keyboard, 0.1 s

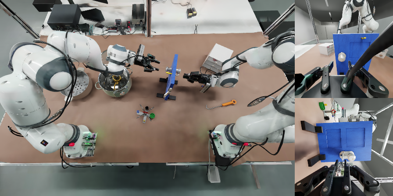R 283 791 475, -98 0 20, 0 -100 1, 22. L 72 723 513, 95 26 -17, -17 1 -98, 56. Camera 935, -1 94 35, 100 1 0

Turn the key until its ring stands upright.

R> x1
